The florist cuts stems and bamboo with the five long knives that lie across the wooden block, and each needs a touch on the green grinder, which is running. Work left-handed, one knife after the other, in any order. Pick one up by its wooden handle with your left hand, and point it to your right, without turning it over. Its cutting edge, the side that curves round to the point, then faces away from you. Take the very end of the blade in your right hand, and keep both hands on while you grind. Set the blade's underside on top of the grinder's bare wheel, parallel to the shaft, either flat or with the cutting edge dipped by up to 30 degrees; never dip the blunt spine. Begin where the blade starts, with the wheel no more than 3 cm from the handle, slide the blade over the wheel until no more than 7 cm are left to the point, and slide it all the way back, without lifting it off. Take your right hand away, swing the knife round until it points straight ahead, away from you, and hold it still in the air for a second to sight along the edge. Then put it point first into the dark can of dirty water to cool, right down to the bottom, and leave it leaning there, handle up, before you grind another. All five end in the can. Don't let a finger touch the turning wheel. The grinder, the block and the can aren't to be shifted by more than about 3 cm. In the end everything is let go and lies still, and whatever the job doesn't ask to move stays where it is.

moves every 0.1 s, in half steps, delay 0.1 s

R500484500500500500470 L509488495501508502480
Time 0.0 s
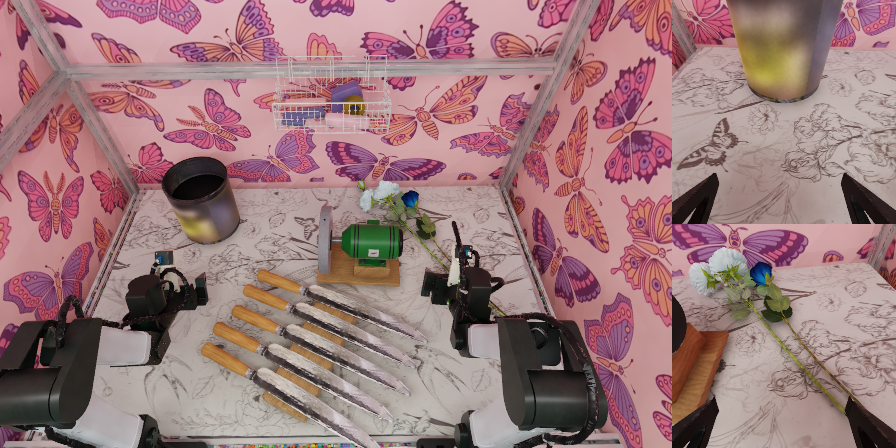C550 R564700379499546589600508497092 L407701379500543590600498502092

R500466500500500500470 L517476489501514506480
R501438502503502519484 L535452473503532514489
R499408507509504538500 L555430458507548521500
R499408507511504560500 L572432435505562531500
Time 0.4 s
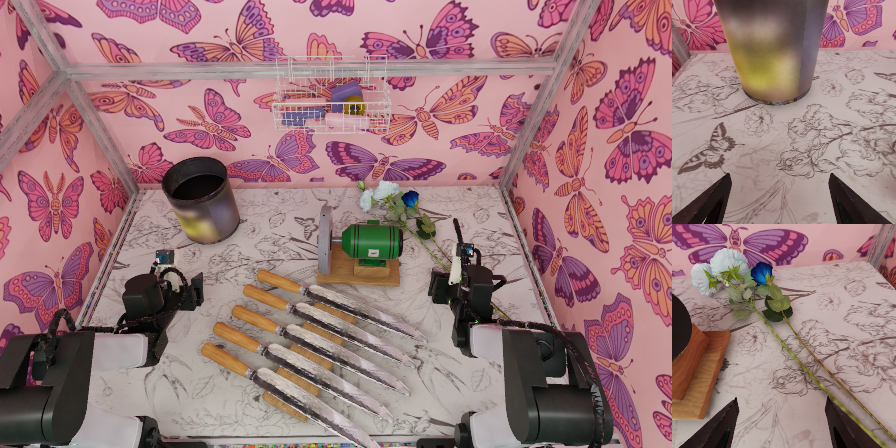C550 R565696378498546589599510497062 L410696377505542591600501494073

R495424503507504575500 L584450418501572538500
R489438501504502586500 L587480403495576543500
R485436501504500590500 L586500397494578546500
R483422507509500592500 L584516393494578548500
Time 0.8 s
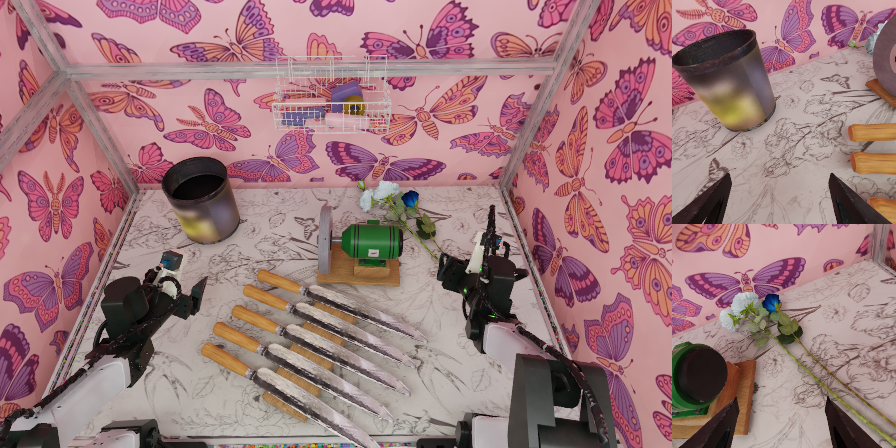C550 R566687379490540591593537493062 L419683369524536590593517468073

R483412507512500593500 L582524392496578549500
R482408509514500592500 L577528392501580549500
R486400512518502592500 L572528395505580549500
R487392514520502591500 L567528400507580548500
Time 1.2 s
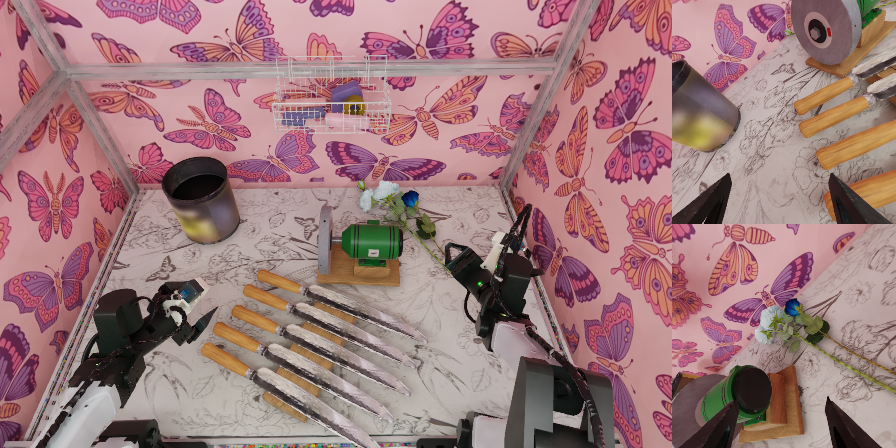C550 R565680379477532592563577489062 L431683352547545576566540436073

R492388515522504590500 L564526402511582546500
R494390514522504586500 L558524407512582545500
R496392513522504581500 L551526411516582544500
R498402514519502562500 L545532413515582542500
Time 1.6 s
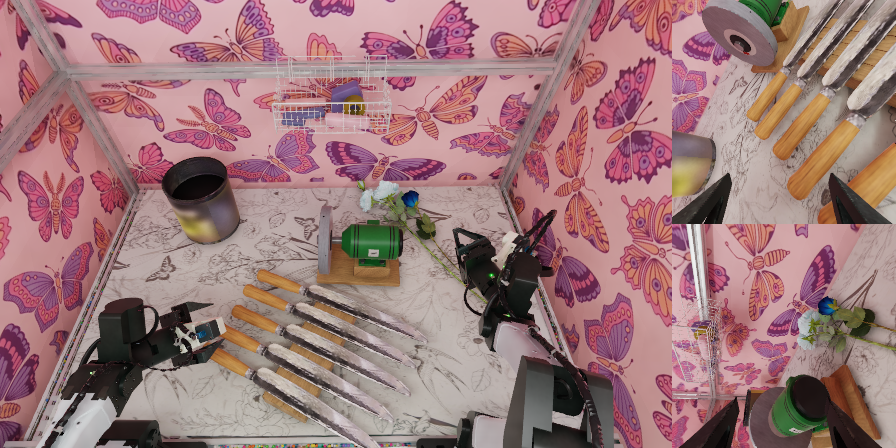C550 R564669381471515595524597492062 L439687339560554559527556421073

R500410513515502546500 L540538416514582540500
R501430511512500528500 L533542424511576535500
R499448507512500514500 L527542434508570529500
R499462503510498506500 L520538447506554520500
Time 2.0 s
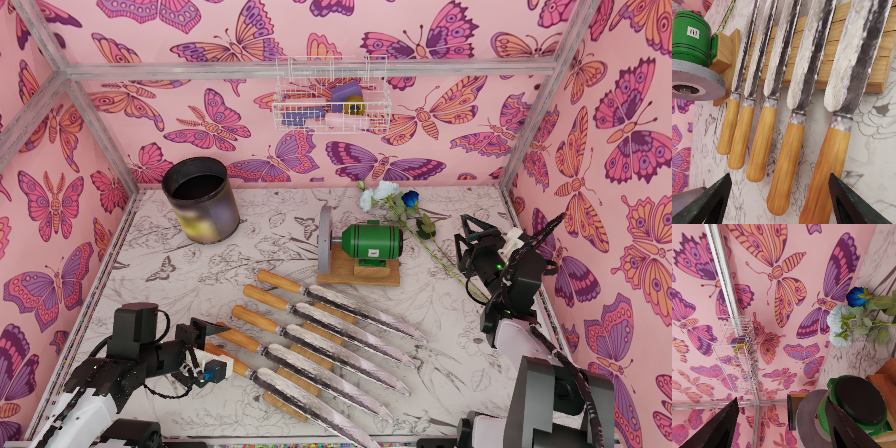C550 R564661383471505596501600495062 L443694329566565539484562423073

R498466501510498502500 L518532457504540512500
R498466501511498499500 L513518468503526505500
R498466501511500499500 L509512475498516501500
R498468501511500499500 L505510479495508498500
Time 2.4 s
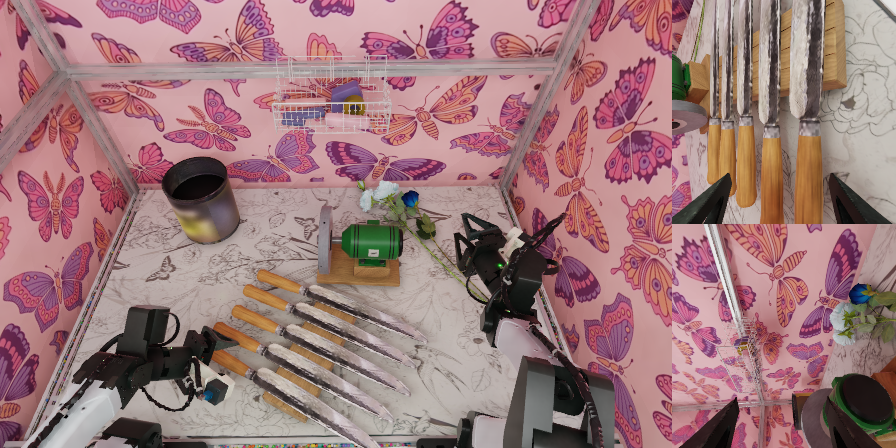C550 R564661383471505596499600495062 L445698325566569529466563430073

R500474500510500497500 L504508482492506497500
R500482500508500498500 L504508482492504497500
R499490498 L506508481492504497500
L504506482492504497500
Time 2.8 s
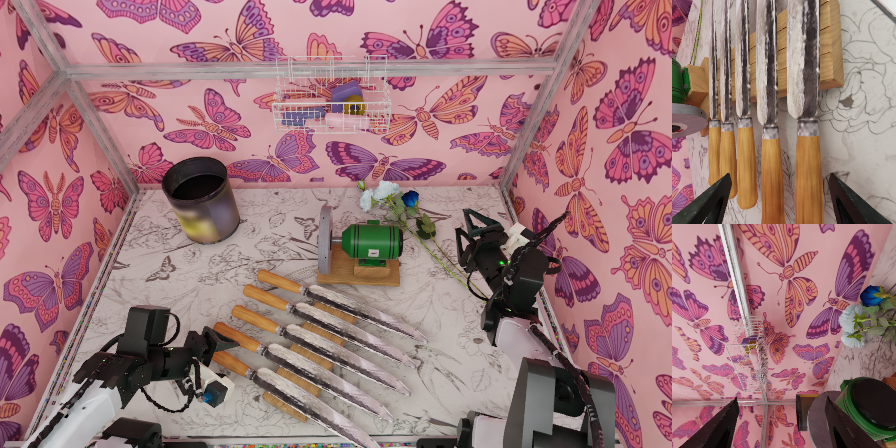C550 R564657383471501596499600499062 L445698324566569529463563432073

L503504485494502497500
L504500491
R500506500 L502500495
R500506500
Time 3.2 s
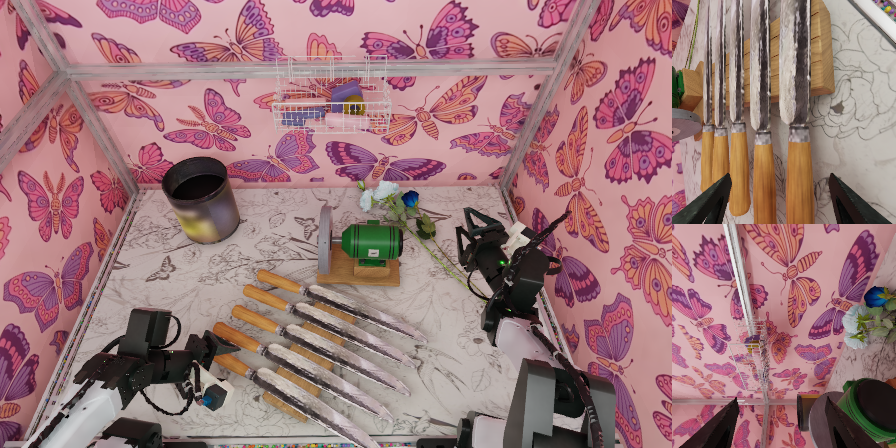C550 R564656383471499596500600501062 L446699322567569526463562430073

R500506500
R500506500
R500506500
R500506500
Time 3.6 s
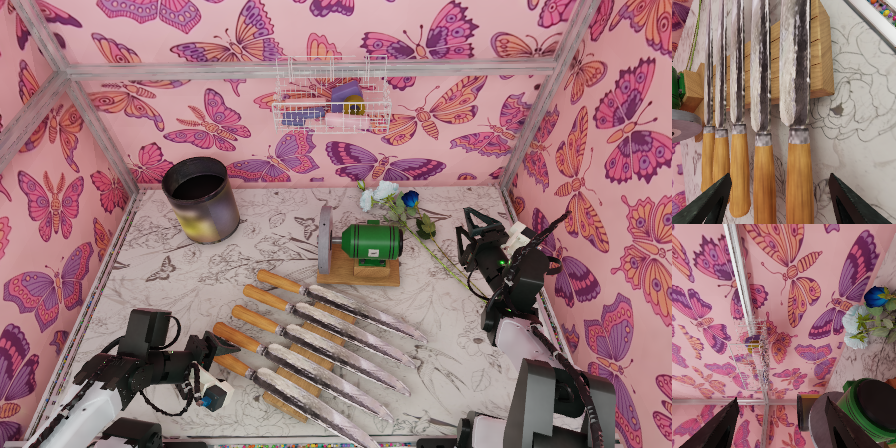C550 R564656383471499596500600501062 L446699322568569525463562431073

R500506500
R500506500
R500506500
R500506500
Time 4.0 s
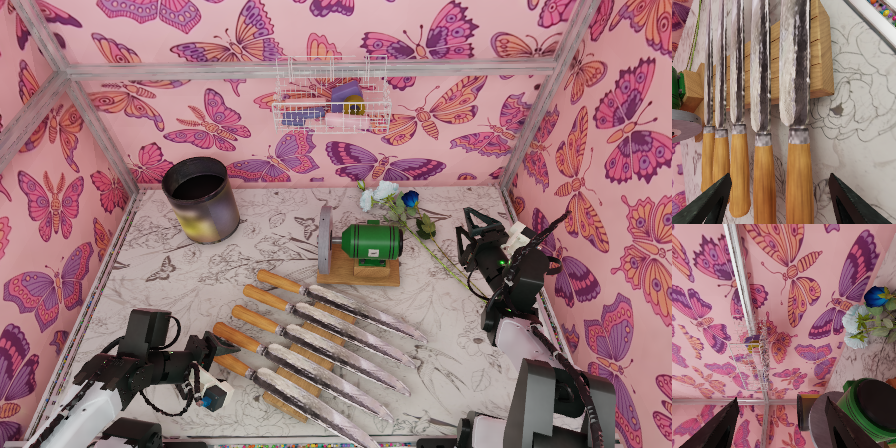C550 R564656383471499596500600501062 L446699322568569525463562431073

R500506500
R500506500
R500506500
R500506500
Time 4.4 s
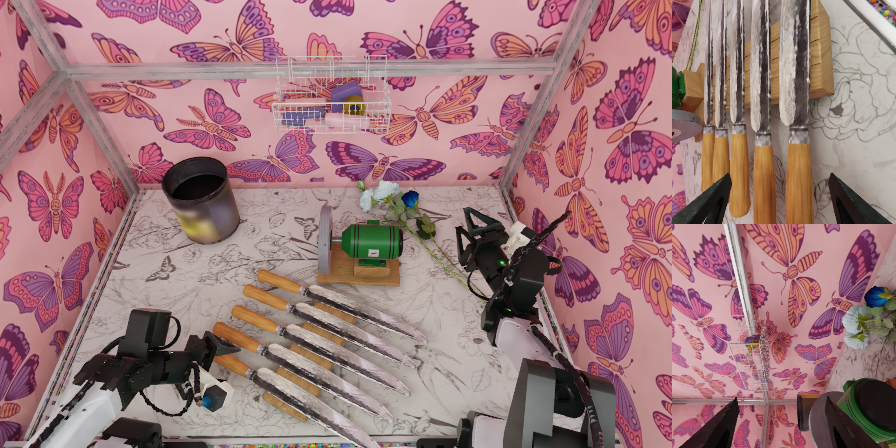C550 R564656383471499596500600501062 L446699322568569525463562431073

R500506500
R500506500
R500506500
R500506500
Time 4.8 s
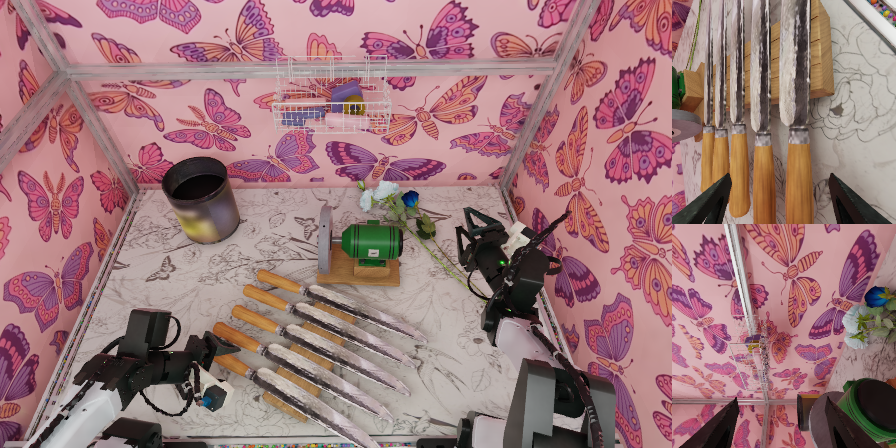C550 R564656383471499596500600501062 L446699322568569525463562430073

R500504500
hold
hold
hold
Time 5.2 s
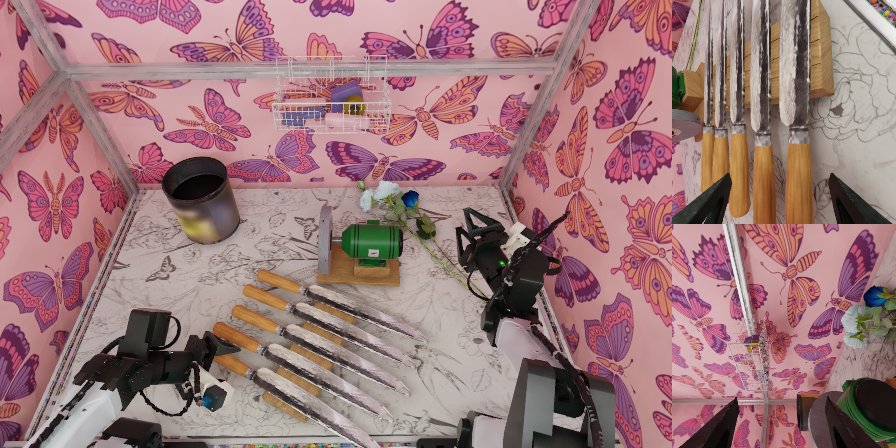C550 R564656383471500596500600500062 L446699322568569525463562430073

hold
hold
hold
hold
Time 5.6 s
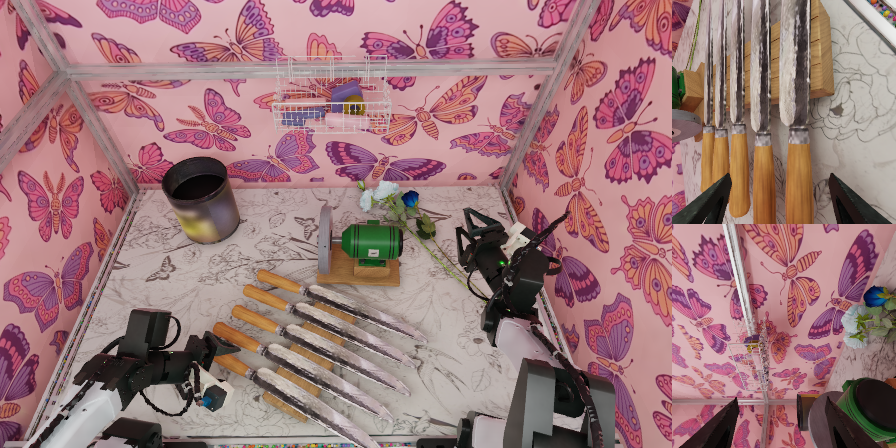C550 R564656383471500596500600500062 L446699322568569525463562430073

hold
hold
hold
hold
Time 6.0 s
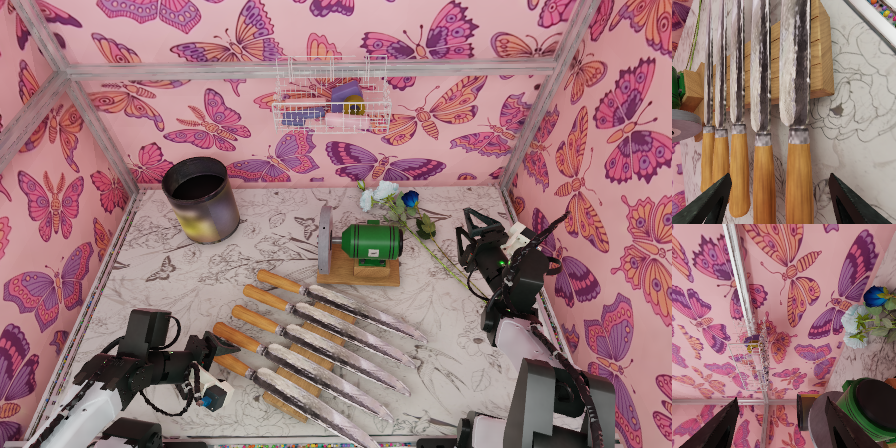C550 R564656383471500596500600500062 L446699322568569525463562430073

hold
hold
hold
hold
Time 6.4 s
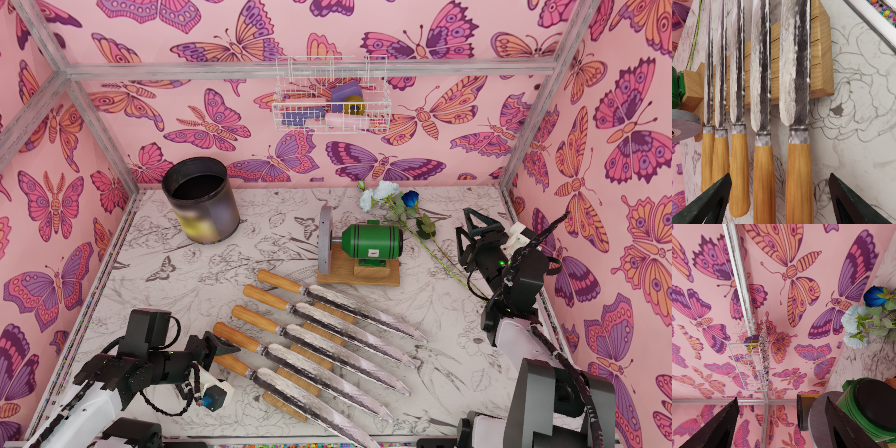C550 R564656383471500596500600500062 L446699322568569525463562430073

hold
hold
hold
hold
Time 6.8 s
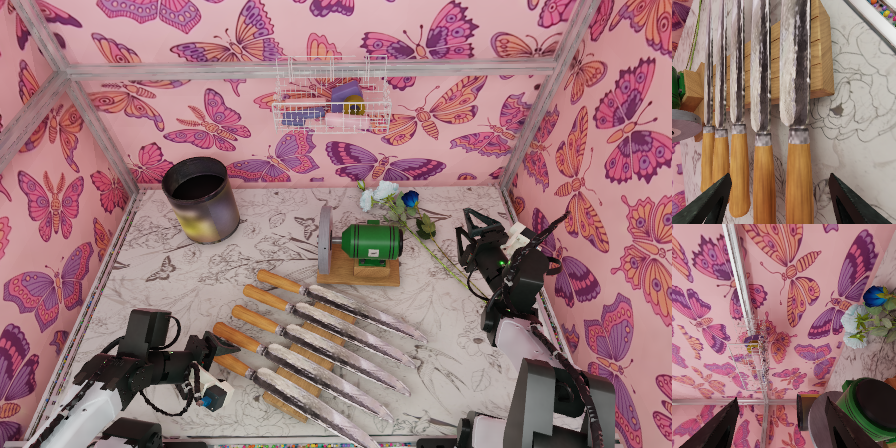C550 R564657383471500596499600500062 L446699322568569525463562430073

hold
hold
hold
hold
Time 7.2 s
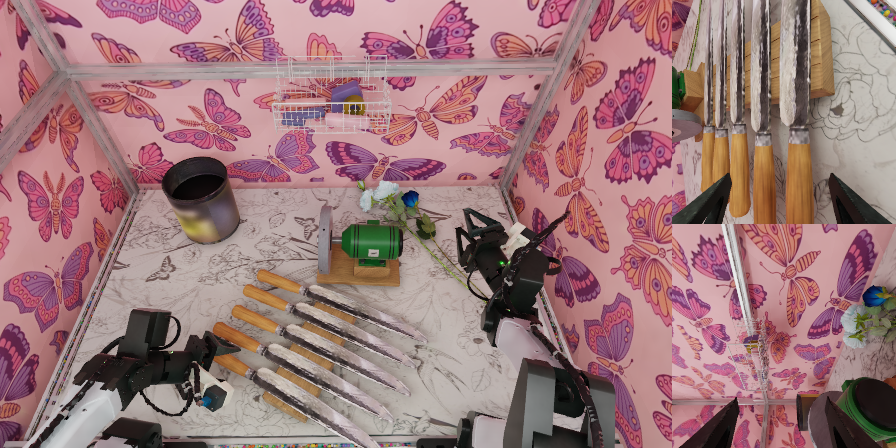C550 R564657383471500596499600500062 L446699322568569525463562430073

hold
hold
hold
hold
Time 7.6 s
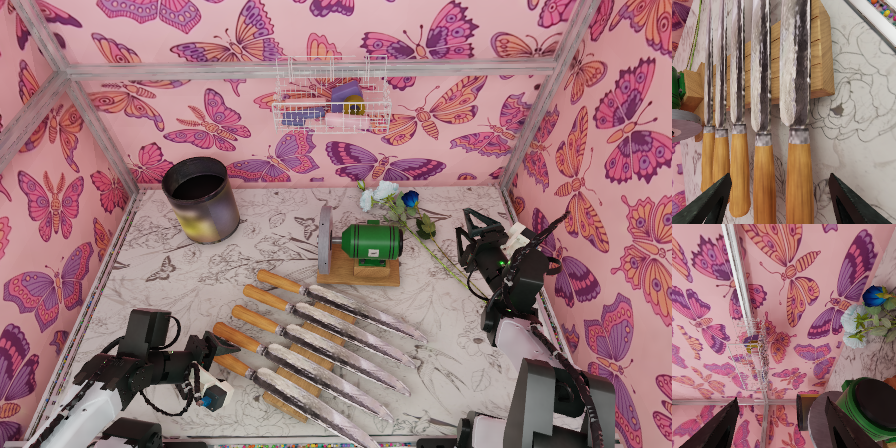C550 R564657383471500596499600500062 L446699322568569525463562430073

hold
hold
hold
hold
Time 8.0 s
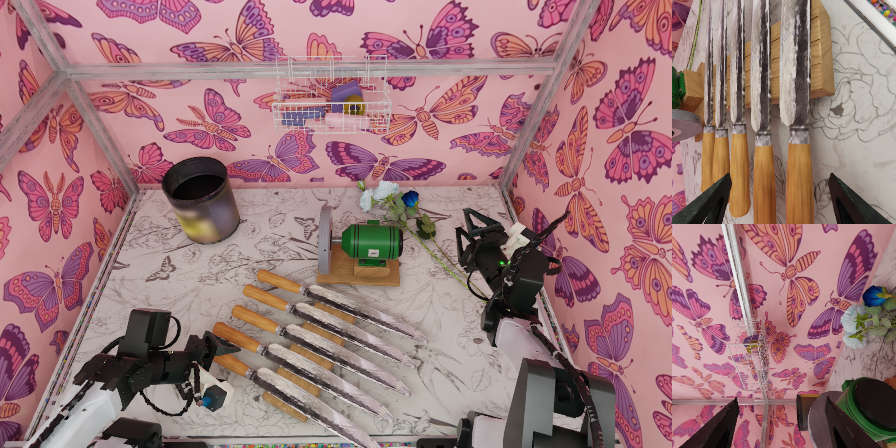C550 R564657383471500596499600500062 L446699322568569525463562430073

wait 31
L507502510508504494500
L513506520516506487500
L516512521517508485500
L516512521517508485500
L516506521517508485500
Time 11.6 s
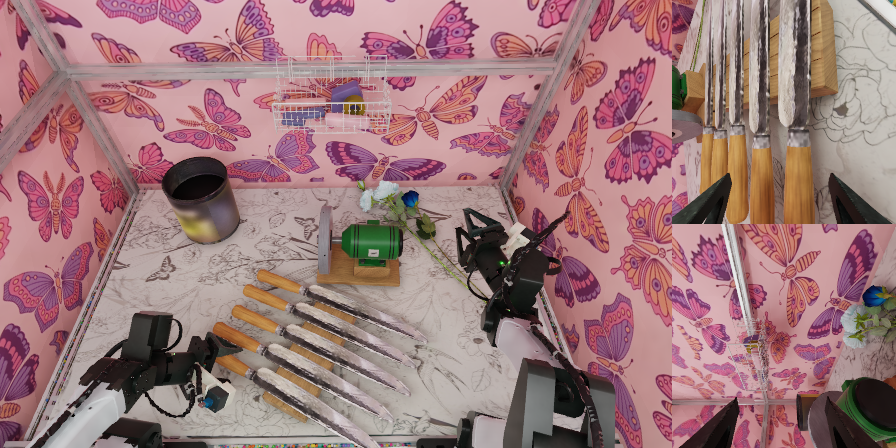C550 R564657383471500596499600500062 L447702323570566527465565433073

L515504519518508486500
L514504518516508487500
L515504517516506487500
L515502515515506485500
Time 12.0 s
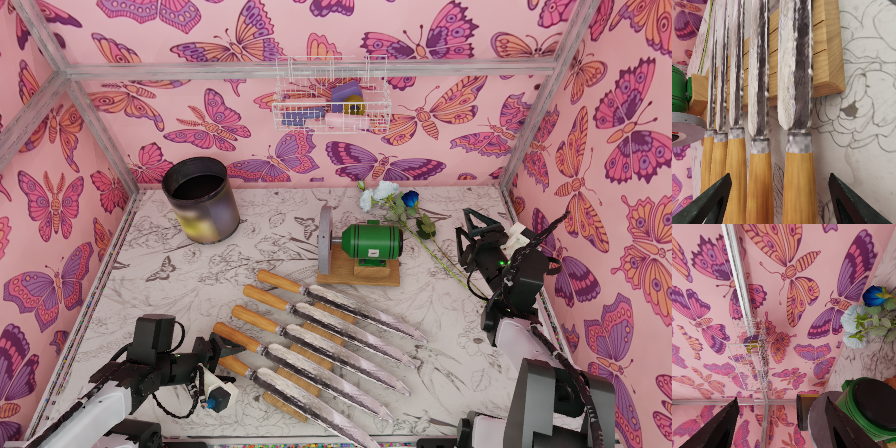C550 R564657383471500596499600500062 L448705325573562528466569436073

L516500514515506485500
L516496514513506486500
L517494516511506487500
L517496511510506488500
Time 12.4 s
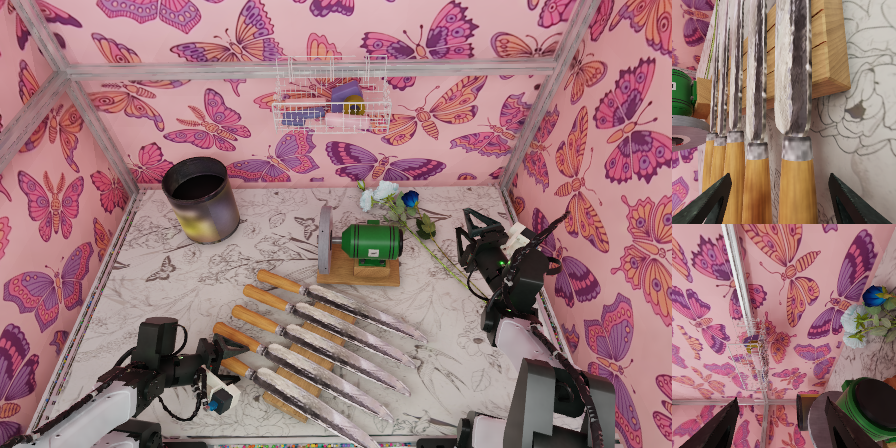C550 R564657383471500596499600500062 L449708326576557530468573440073

L516500510507506487500
L513504504504506491500
L513506502503506494500
L511498503503504494500
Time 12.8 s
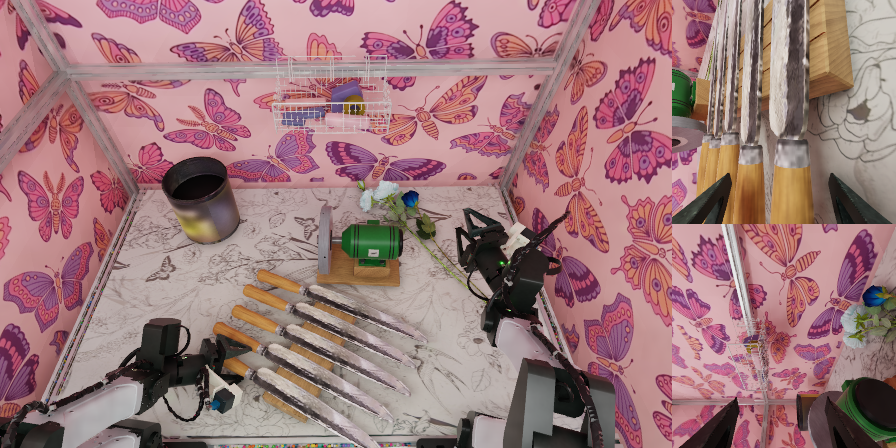C550 R564657383471500596499600500062 L450711327578556530469574440073

L510494502503504494500
L507492501502502495500
L506494499
L507496496
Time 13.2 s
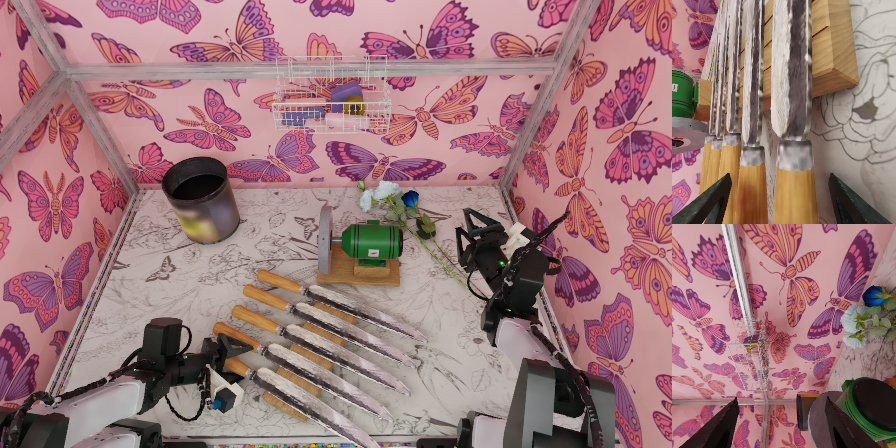C550 R564657383471500596499600500062 L451711328578555530470576442073

L506496495
L506496495
L503498496
hold
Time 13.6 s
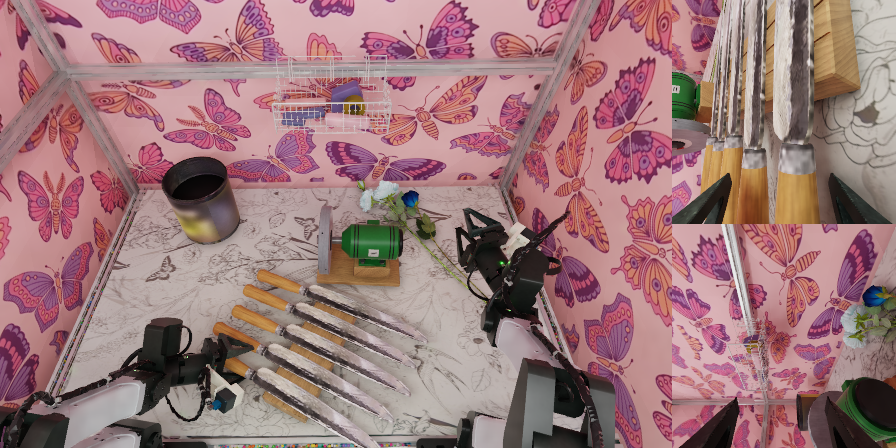C550 R564657383471500596499600500062 L451711328579554530470576442073

hold
hold
hold
hold
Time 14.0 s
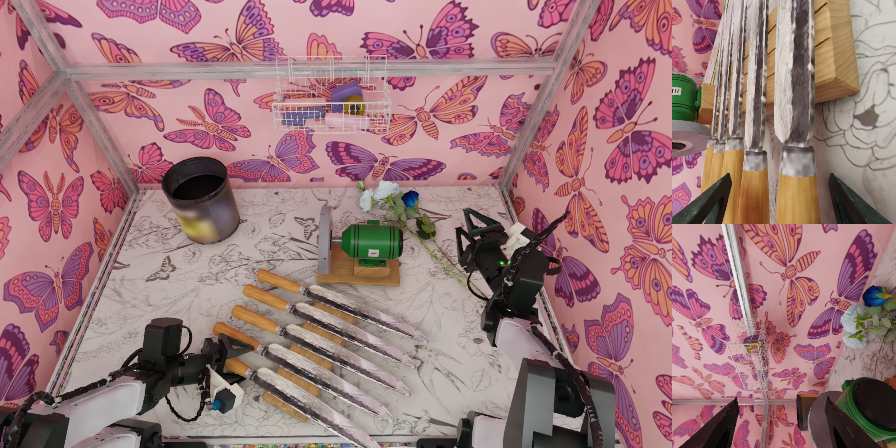C550 R564657383471500596499600500062 L452710328580553529471576442073

hold
hold
hold
hold
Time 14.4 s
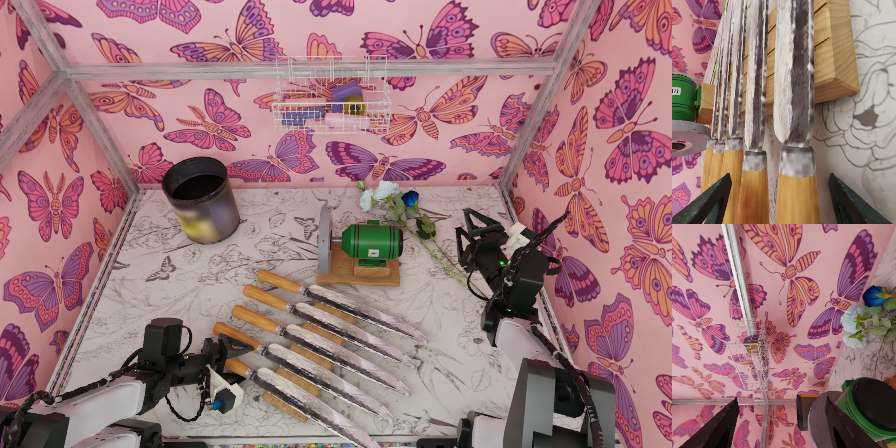C550 R564657383471500596499600500062 L452710328580553529471576442073

hold
hold
hold
hold
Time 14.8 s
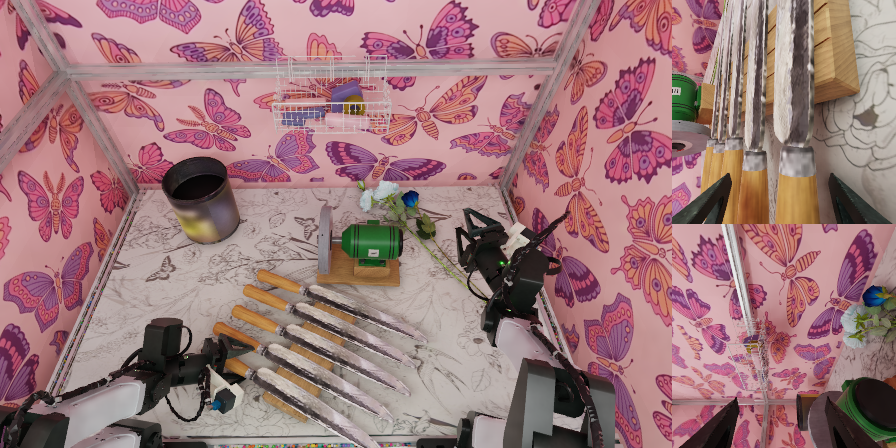C550 R564657383471500596499600500062 L452710328580553529471576442073

hold
hold
hold
hold
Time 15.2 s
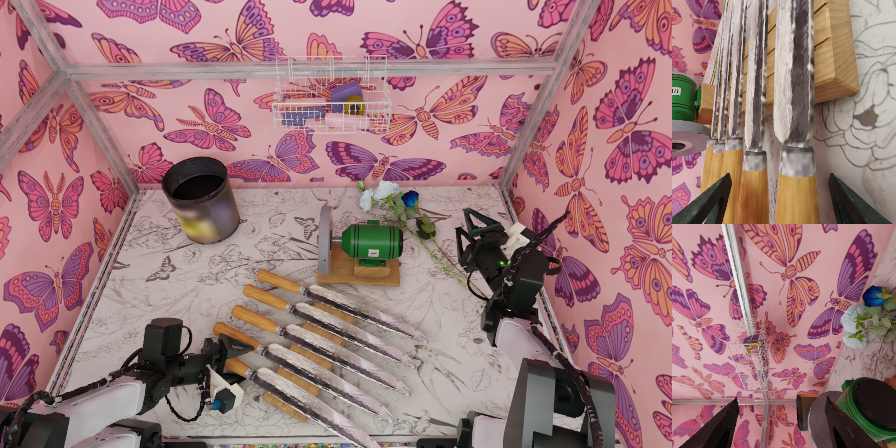C550 R564657383471500596499600500062 L452710328580553529471576442073

hold
hold
hold
hold
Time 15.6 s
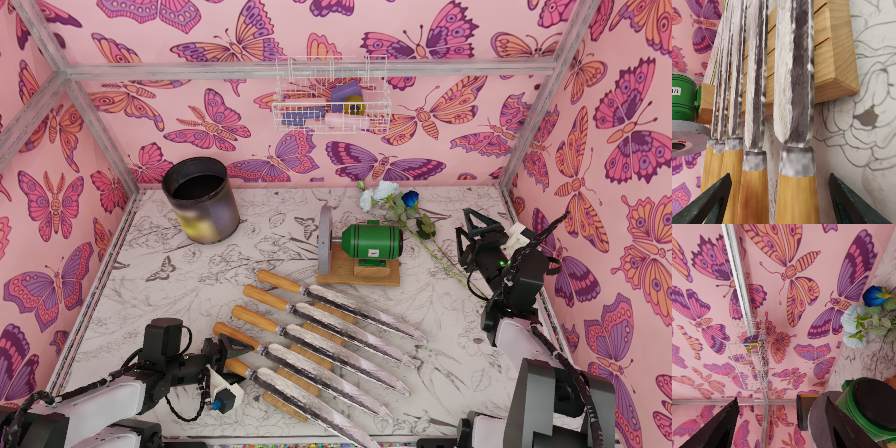C550 R564657383471500596499600500062 L452710328580553529471576442073

hold
hold
hold
hold
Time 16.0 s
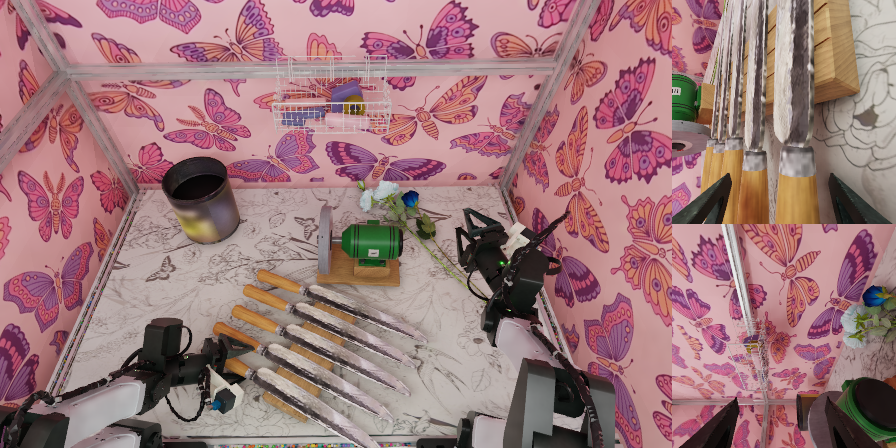C550 R564657383471500596499600500062 L452710328580553529471576442073

hold
hold
hold
hold
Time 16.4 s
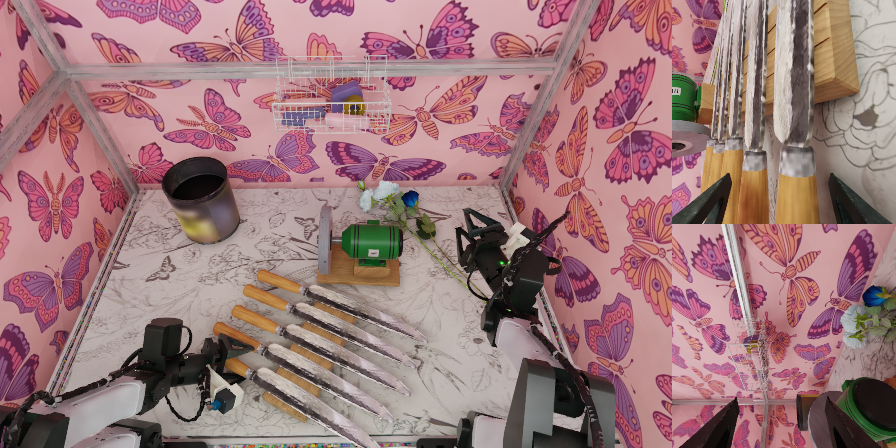C550 R564657383471500596499600500062 L452710328580553529471576442073

hold
hold
hold
hold
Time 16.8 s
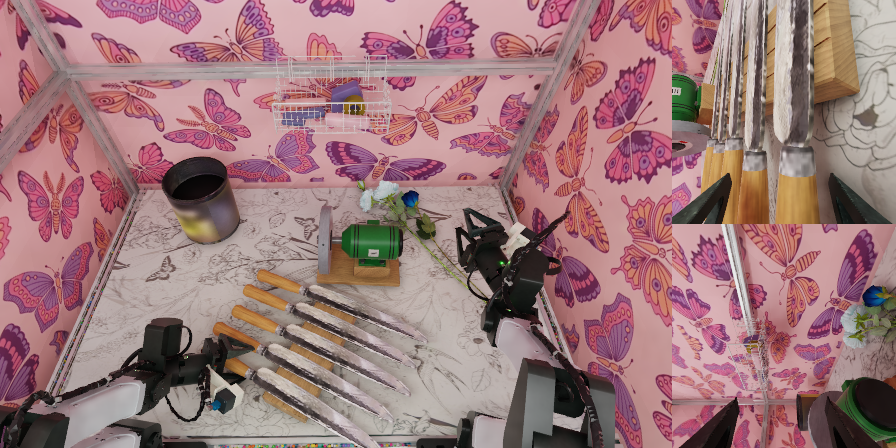C550 R564657383471500596499600500062 L452710328580553529471576442073

hold
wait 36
L497506495500500500476
L495514491500500500476
L497514490500502500460
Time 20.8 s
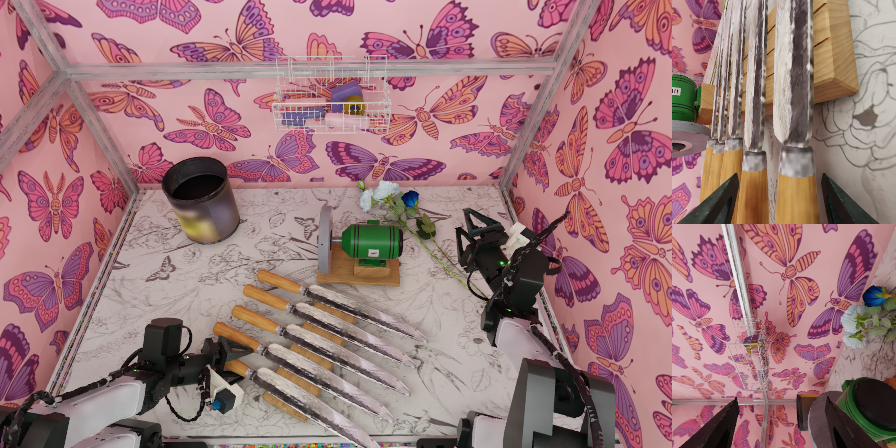C550 R564657383471500596499600500062 L452711327580553529470576442056

L497508495502500499460
L498498501504500498464
L499496503504500498476
L499496503504500498477
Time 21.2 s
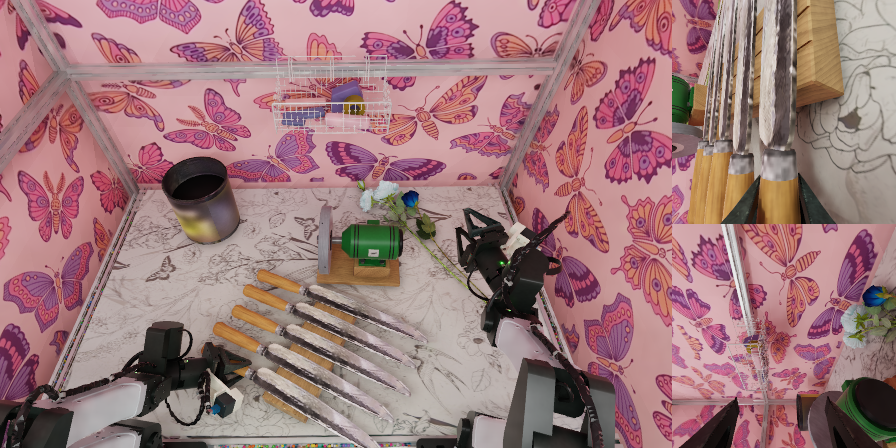C550 R564657383471500596499600500062 L451713326579554527470575441025

L499496503504500498477
L500486496495500496490
L499478489486500494490
L500456496483496493490
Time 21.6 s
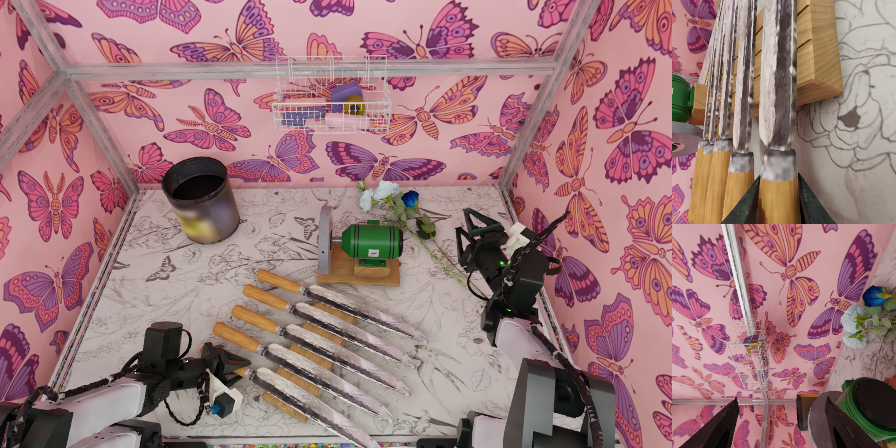C550 R564657383471500596499600500062 L451713325579555528470574440025

L501436506485494492490
L500410534495488498490
L493400551500482504490
L497394560507482505490
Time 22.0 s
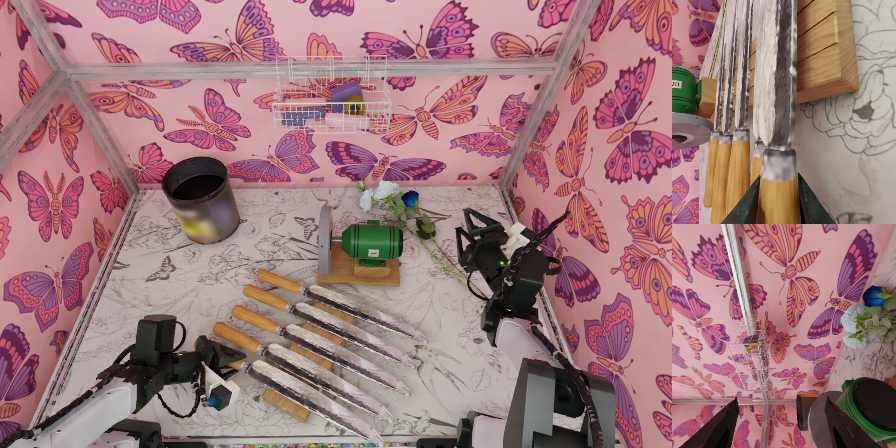C550 R564657383471500596499600500062 L449707327577556530470573439025

L503394562513484504490
L510414549512490501490
L515428537512496496490
L515446524508498494490
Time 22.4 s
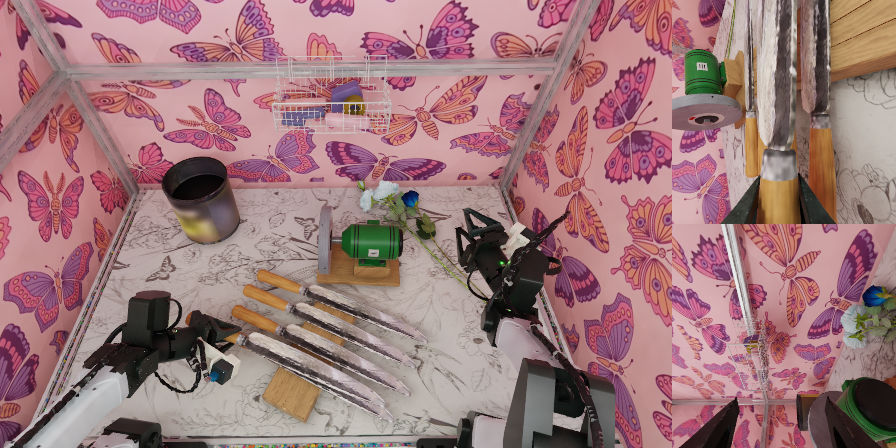C550 R564657383471500596499600500062 L448693337570559541470576442025

L514458518504500491490
L514460513503500489490
L514458513505500488490
L516454514508500489490
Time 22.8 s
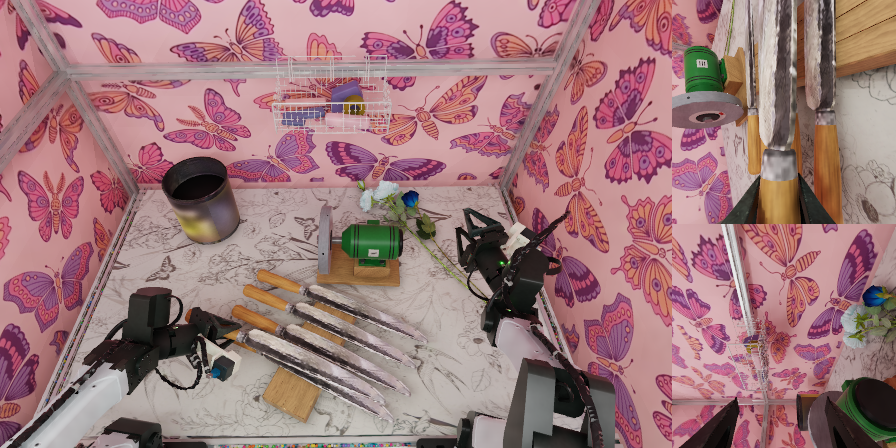C550 R564657383471500596499600500062 L447693338569560541469575442025

L515454515508500489490
L514458513508502489490
L510468511507502492490
L509480504505502493490
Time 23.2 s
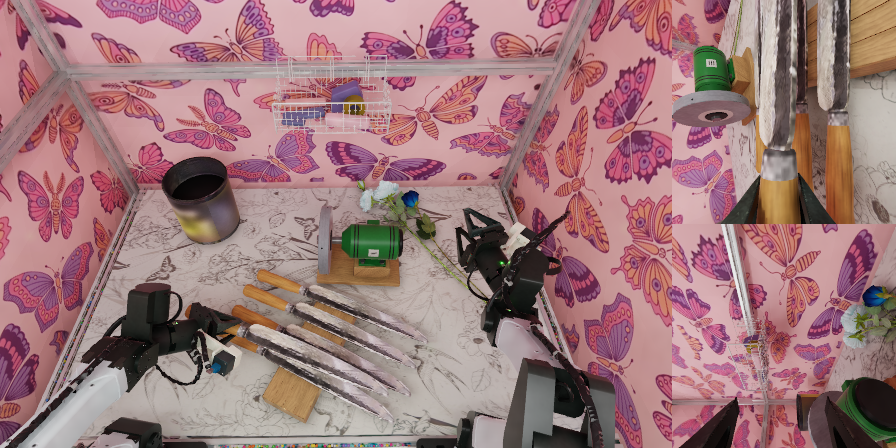C550 R564657383471500596499600500062 L448689340569558543472577442025

L509488500503504494490
L508492498503504496490
L505496497
hold
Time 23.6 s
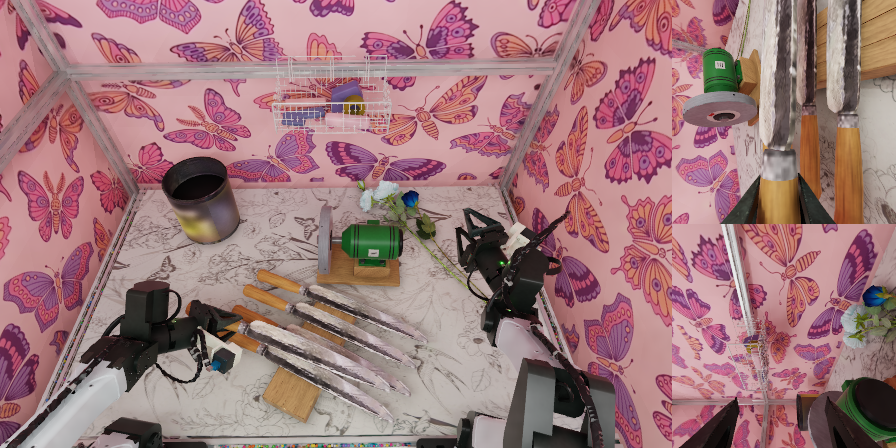C550 R564657383471500596499600500062 L449687340571556543473578444025

hold
hold
hold
hold
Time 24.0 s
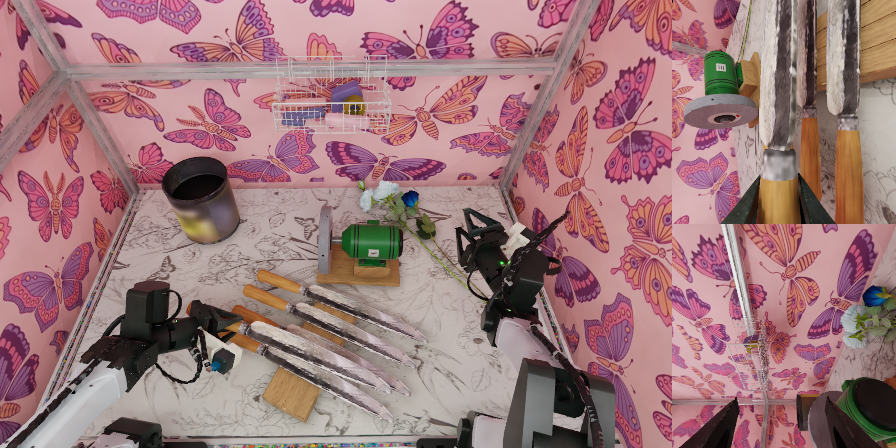C550 R564657383471500596499600500062 L449687340572555543473578444025

hold
hold
hold
hold
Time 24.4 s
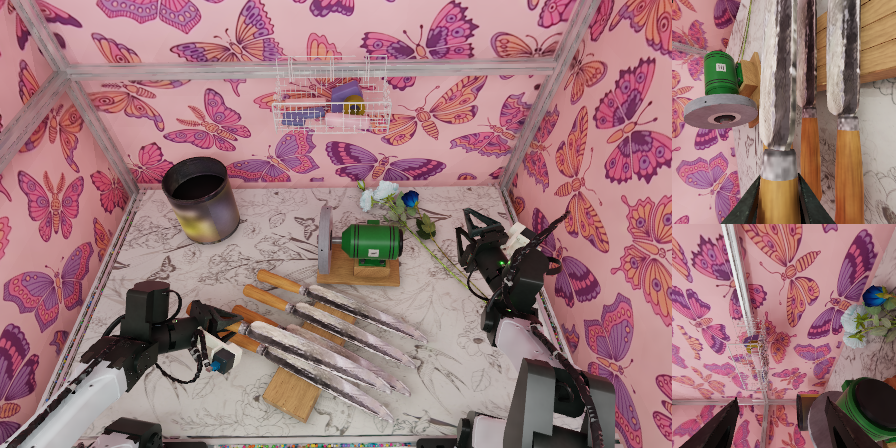C550 R564657383471500596499600500062 L449687340572555543473578444025

hold
hold
hold
hold
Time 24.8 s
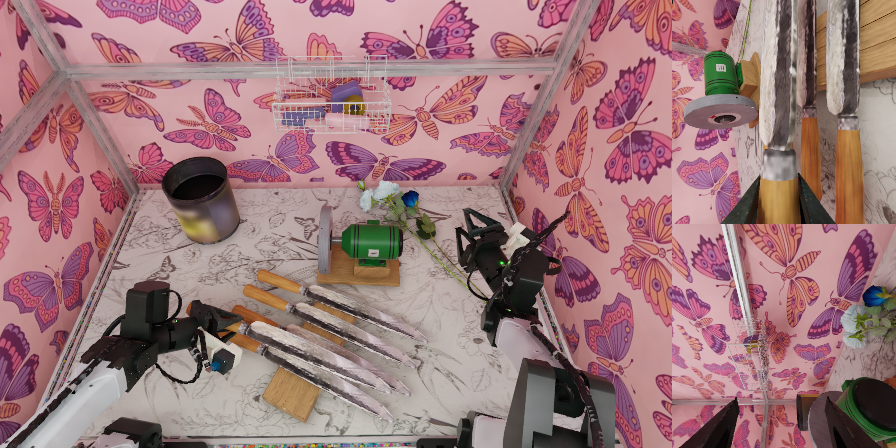C550 R564657383471500596499600500062 L449687340572555543473578444025

hold
hold
hold
hold
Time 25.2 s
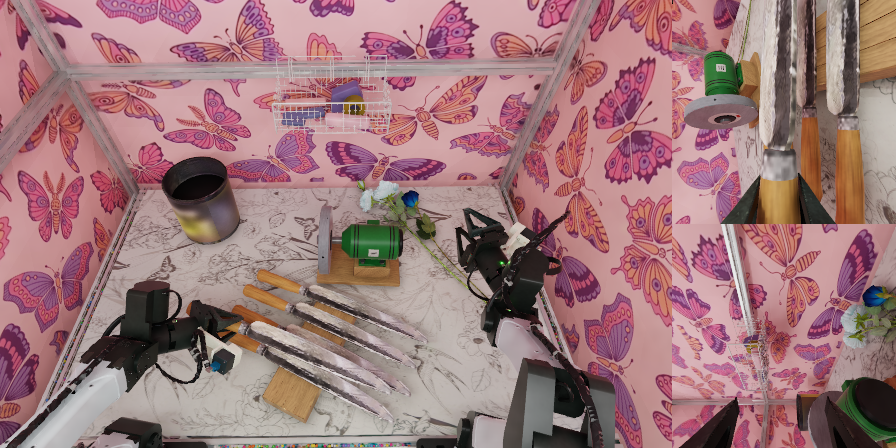C550 R564657383471500596499600500062 L449687340572555543473578444025

hold
hold
hold
hold
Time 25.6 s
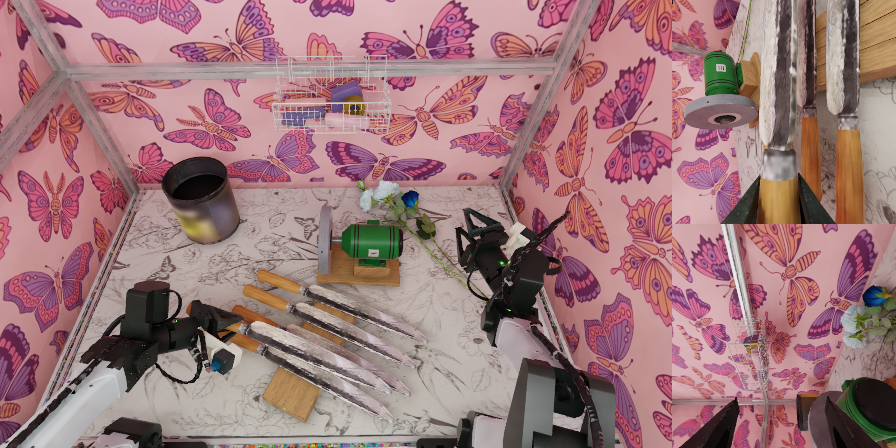C550 R564657383471500596499600500062 L449687340572555543473578444025

hold
hold
hold
hold
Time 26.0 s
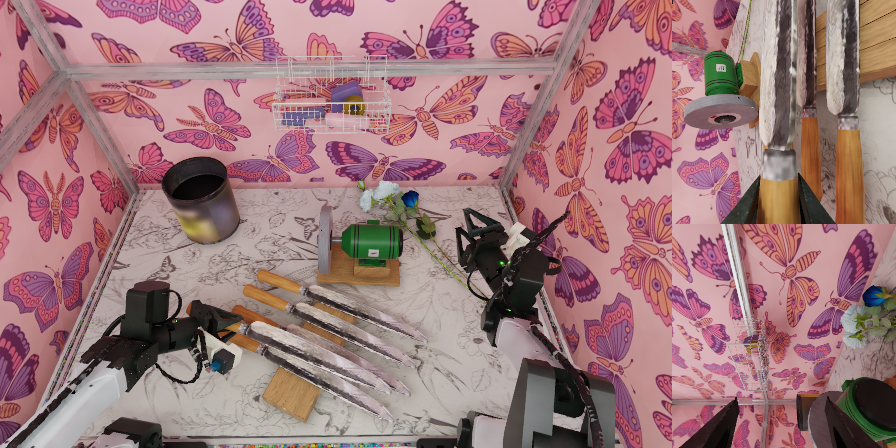C550 R564657383471500596499600500062 L449687340572555543473578444025

hold
hold
hold
hold
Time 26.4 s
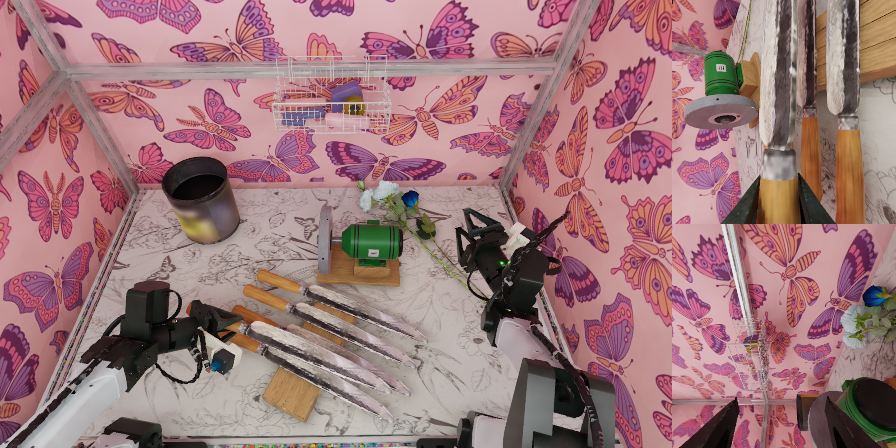C550 R564657383471500596499600500062 L449687340572555543473578444025

hold
hold
hold
hold
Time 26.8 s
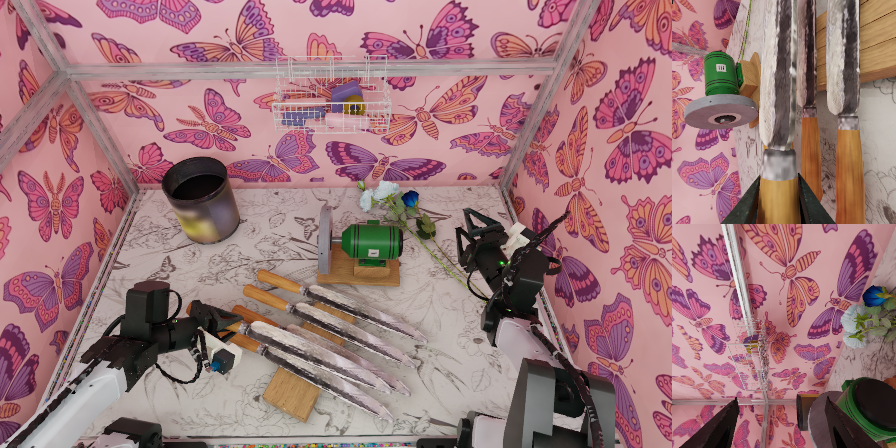C550 R564657383471500596499600500062 L449687340572555543473578444025

hold
hold
hold
hold
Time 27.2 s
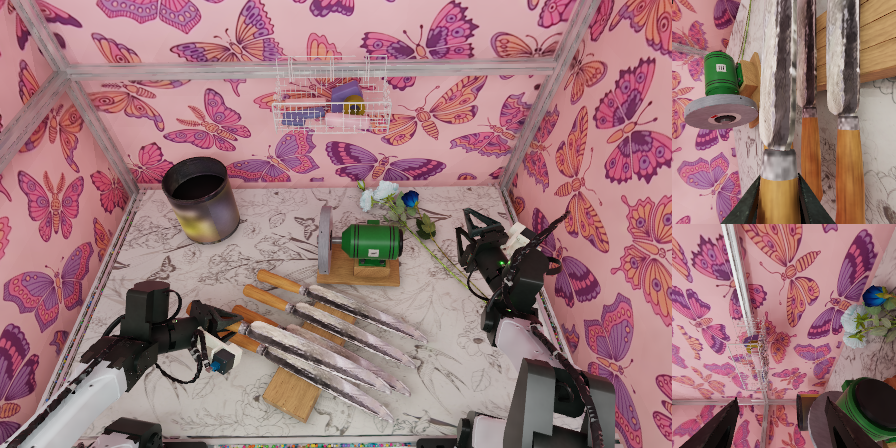C550 R564657383471500596499600500062 L449687340572555543473578444025

hold
hold
hold
hold
